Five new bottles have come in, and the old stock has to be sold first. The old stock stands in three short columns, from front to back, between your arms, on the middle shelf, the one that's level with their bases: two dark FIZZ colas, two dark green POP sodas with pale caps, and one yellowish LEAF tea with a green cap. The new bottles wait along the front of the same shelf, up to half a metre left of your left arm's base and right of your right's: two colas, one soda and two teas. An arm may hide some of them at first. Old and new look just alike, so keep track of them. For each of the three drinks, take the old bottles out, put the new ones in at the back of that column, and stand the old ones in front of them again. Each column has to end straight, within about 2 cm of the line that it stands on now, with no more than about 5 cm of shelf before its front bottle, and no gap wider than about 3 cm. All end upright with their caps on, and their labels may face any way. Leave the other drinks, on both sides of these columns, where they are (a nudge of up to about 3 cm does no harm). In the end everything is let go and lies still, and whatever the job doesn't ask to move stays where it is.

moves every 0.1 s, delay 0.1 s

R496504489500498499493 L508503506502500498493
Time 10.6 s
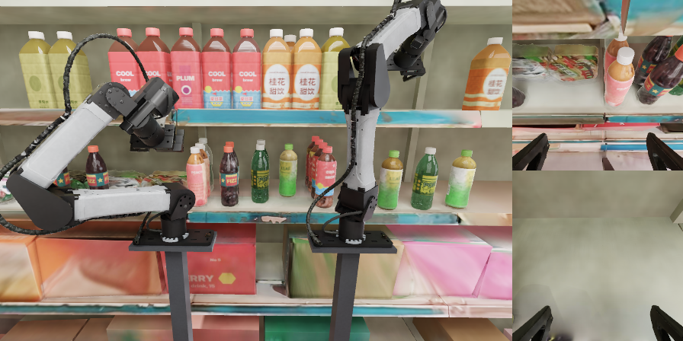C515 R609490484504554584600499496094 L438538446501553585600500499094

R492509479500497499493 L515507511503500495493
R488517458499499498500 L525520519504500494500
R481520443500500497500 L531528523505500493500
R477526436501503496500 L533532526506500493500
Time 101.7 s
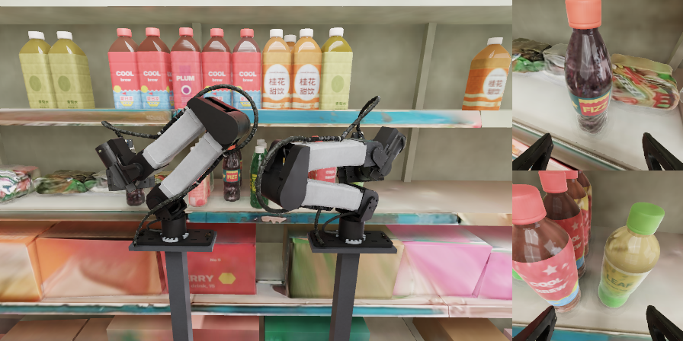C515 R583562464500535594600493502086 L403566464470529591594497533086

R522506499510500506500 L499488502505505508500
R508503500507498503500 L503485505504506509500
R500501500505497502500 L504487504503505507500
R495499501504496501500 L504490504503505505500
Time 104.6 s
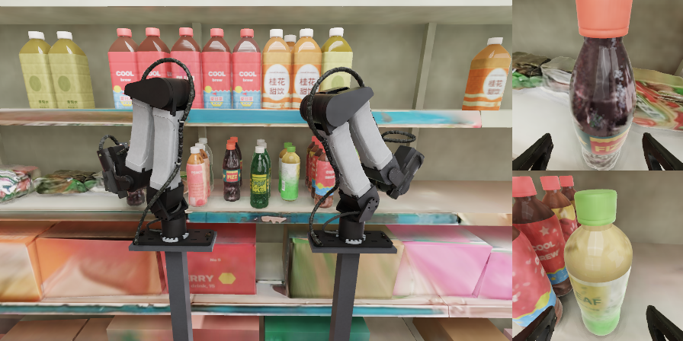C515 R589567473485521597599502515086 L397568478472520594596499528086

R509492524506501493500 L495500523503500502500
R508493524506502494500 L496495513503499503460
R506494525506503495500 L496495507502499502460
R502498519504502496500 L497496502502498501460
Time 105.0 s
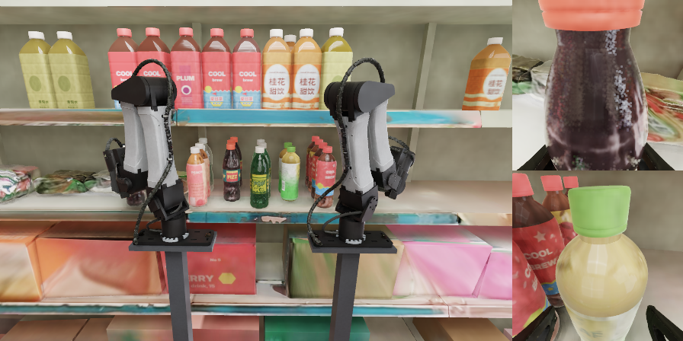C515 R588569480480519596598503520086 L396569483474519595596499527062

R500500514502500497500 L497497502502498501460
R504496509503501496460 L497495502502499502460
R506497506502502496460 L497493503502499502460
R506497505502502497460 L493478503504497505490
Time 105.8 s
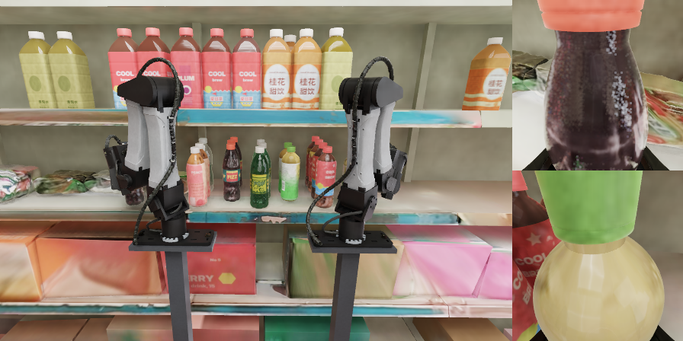C515 R586570483479518596598503521063 L396566483469522592595499532062

R511475506504503494490 L520477494495484500490
R517475504500511496490 L527488484492481497490
R521475502497517496490 L529497477490479495490
R522479493492525496490 L530502468490477494490
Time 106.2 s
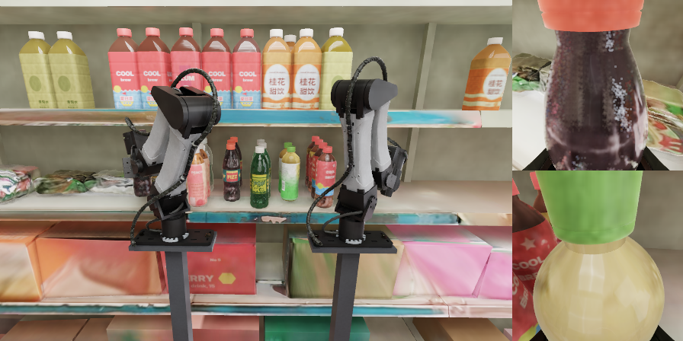C515 R588568482487522597599504513063 L408560481460528587591502541062

R522485485488530497490 L529503461490476494490
R521488474485536496490 L527500456493476495490
R521492466483541497490 L523494452496476495490
R517490457485543498490 L518481456503479496490
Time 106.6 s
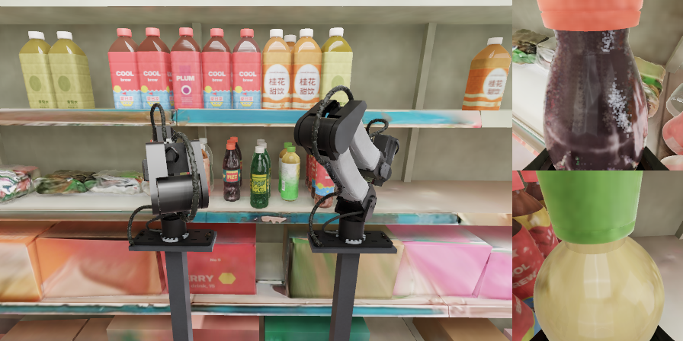C515 R590566476515536592599499484063 L425565471457543579588503547062

R515481451489545497490 L513472461508481496490
R511473452495541499490 L509468470513484495490
R508466454501537500490 L507469477515487494490
R507468461504531502490 L509468486518492494490
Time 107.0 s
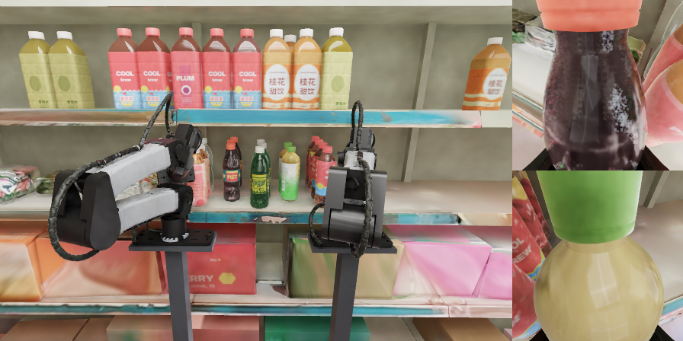C515 R583567464535550579592494462063 L438564462464549579591500542062

R505469466508527504490 L513468493519497494490
R504469474511522505490 L527465504523503493490
R503468480513518506490 L538462512526506491490
R500467487515513506490 L549462519529507494490
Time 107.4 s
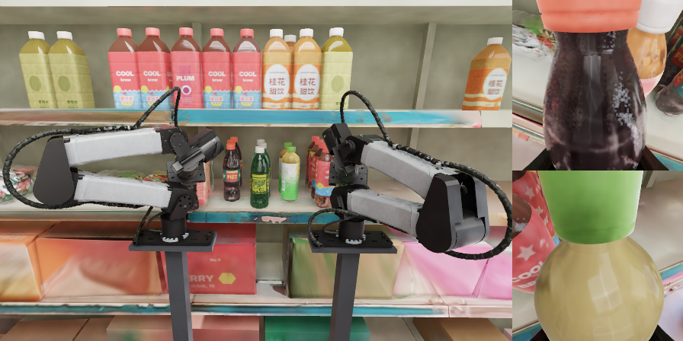C515 R574567456535558574592494462063 L452563460480549585597496525061

R496466493516509507490 L556462524532507496490
R482464501520502508490 L551462528533502496490
R471461508523497511490 L544464530533498496490
R452461516527492509490 L531467528531494496490
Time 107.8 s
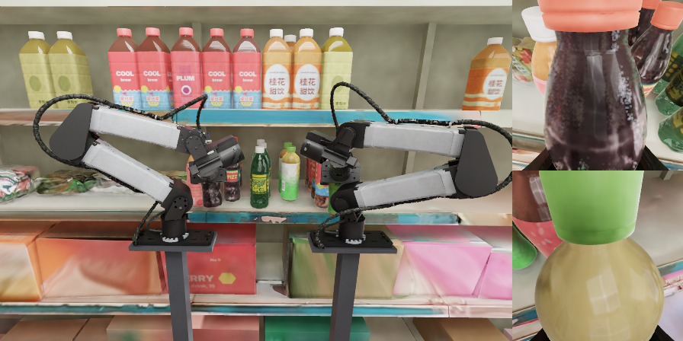C515 R563566453523559577596497473063 L470562465493536593599493511062

R438461522531489508490 L523467527528491495490
R437460530535493505490 L514472524524490496490
R439459536537495505490 L510478522521489497490
R454458539537501505490 L505484518517490499490
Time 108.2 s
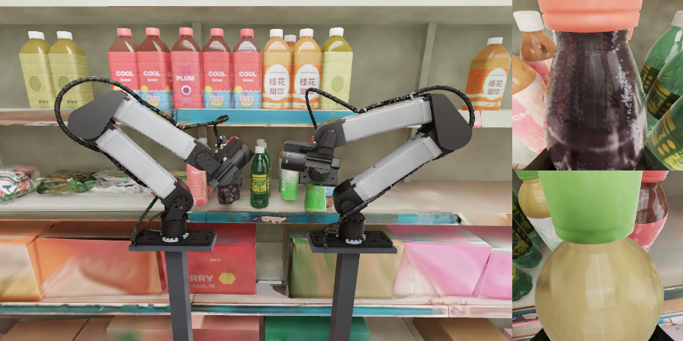C515 R543564458509548587599503488063 L479563472493524597600497508062

R468458539535506504490 L502486516514490501490
R478456538532509506490 L499482513513490500490
R484457535529511508490 L497482511511490500490
R490463531525511508490 L493484507511490497490
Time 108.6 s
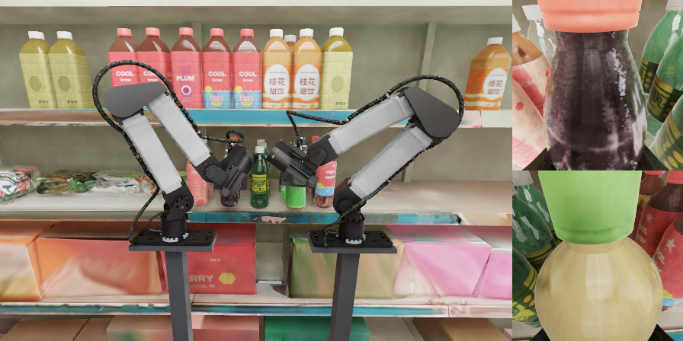C515 R534565468506531595600503493063 L482566476490520597599508508062

R493469528522511507490 L490487504510490495490
R498475524518510505490 L489491501508491496490
R501478522515510504490 L488495499506493498490
R504477519513510504490 L488500498505493497526
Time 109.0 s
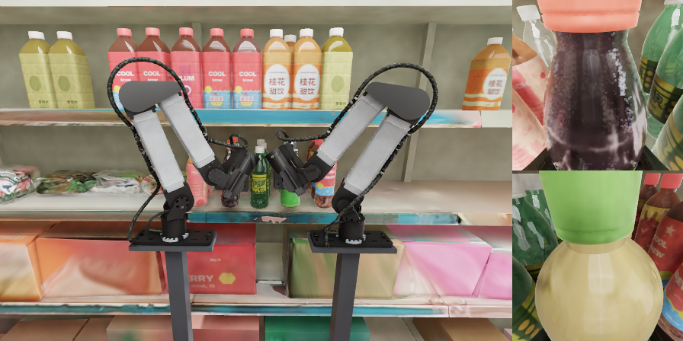C515 R531567474509522597600496492063 L482568476490520597599510509062

R505478517512510504490 L488504498504494496526
R507480512510509506490 L490501498504494495522
R508483508509509507490 L490502498502495497500
R508488505507507506490 L491502497502496498500
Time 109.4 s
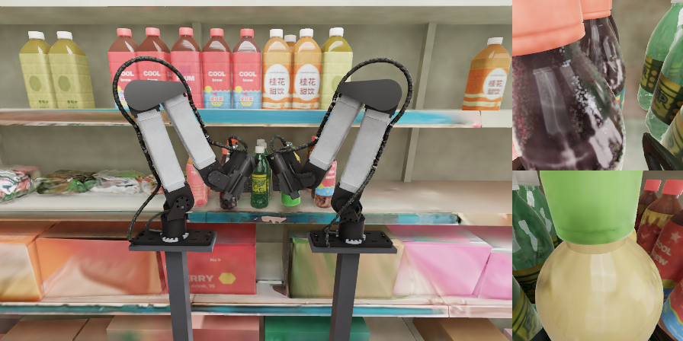C515 R531568477512519597599493490063 L481568477488519597599506511086

R507493504505506504490 L491502497502497500500
R508498503503506503525 L491502497502497501500
R508501502502505504525 L491502497502497501500
R508501502502505503521 L492502498501497502500
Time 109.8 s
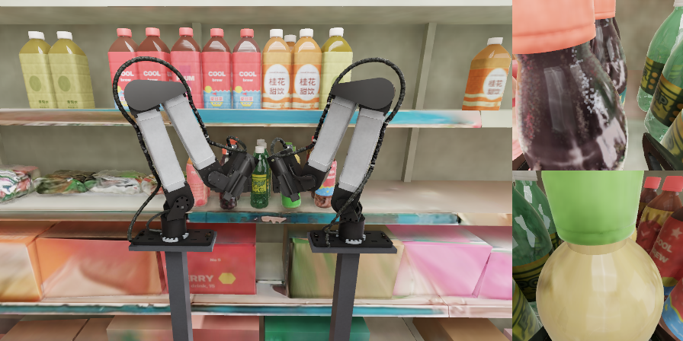C515 R531569477512519598599493489086 L480569476487518597599505512086

R509501502501504501500 L494501499
R507499502501504501500 L497500499
R507498501501503501500 L498501499
R507499501501503501500
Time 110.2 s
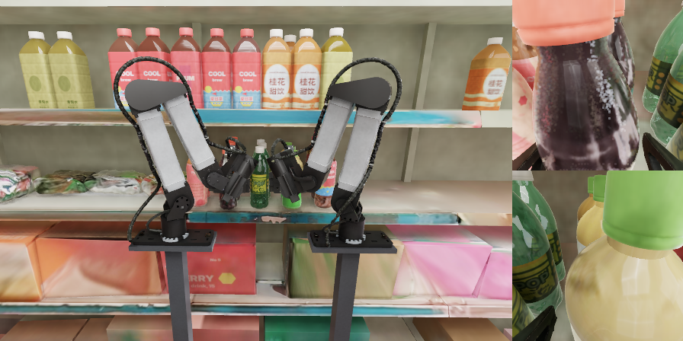C515 R532570477513519597599494488086 L479568476485517597599505514086

R507499502501503501500
R506498502501503501500
R504498501
R502498500
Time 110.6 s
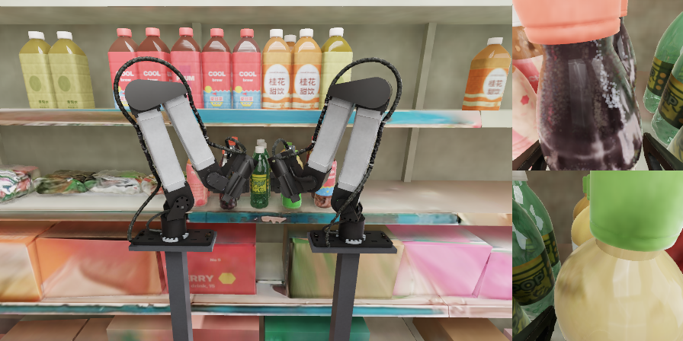C515 R533570477514519597599495487086 L479568476485517597599505515086

R502498500
R502499500
hold
hold
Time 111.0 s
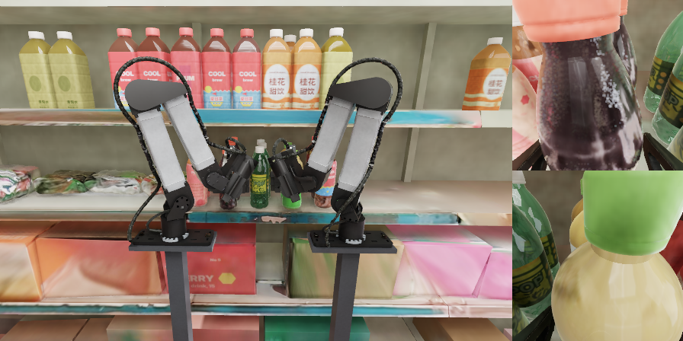C515 R533570477515518597599495486086 L479569476485517597599506515086

hold
hold
L497508492498501500500
L494516484495502500500
R505506493498501499500 L492520475493505499500
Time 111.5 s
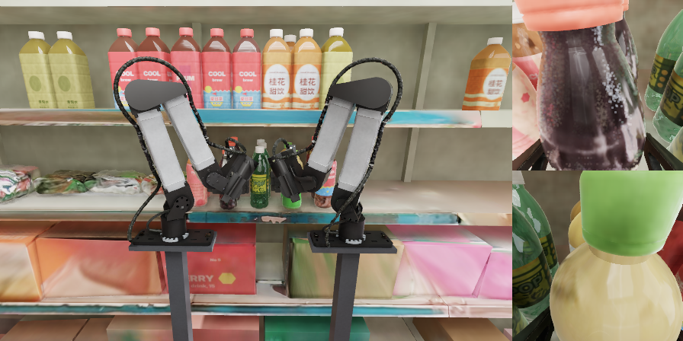C515 R533570477515518597599495485086 L479571474486519597599507513086

R509513485496501498500 L491521471492507499500
R511517478494499497500 L488519471492507499500
R509521473492496497500 L486519472492506500500
R509522471491494497500 L489514478494506501500
